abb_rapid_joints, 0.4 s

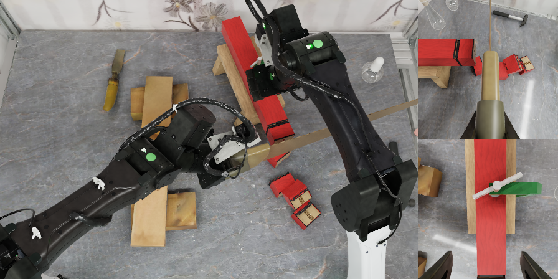R joints 21 124 129 -74 -1 3, 460 -122 198, 33 14 -93, 32 -95 -3, 75. L joints -45 94 75 -29 20 20, 284 -45 195, 22 -68 -70, -95 -32 1, 24. Camera -1 -1 958, 40 1 -92, 1 -100 -1
T_ROB_R: MoveAbsJ [21.4,124.3,129.3,-73.7,-0.8,3.5], vmax, fine, tool0;
T_ROB_R: g_MoveTo 75.4;
T_ROB_L: MoveAbsJ [-44.7,94.0,75.4,-28.9,20.0,19.7], vmax, fine, tool0;
T_ROB_L: g_MoveTo 24.0;

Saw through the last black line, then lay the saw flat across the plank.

T_ROB_R: MoveAbsJ [21.1,127.3,129.1,-72.7,0.4,2.1], vmax, fine, tool0;
T_ROB_R: g_MoveTo 75.8;
T_ROB_L: MoveAbsJ [-44.8,92.8,76.9,-27.3,19.6,20.1], vmax, fine, tool0;
T_ROB_L: g_MoveTo 0.0;
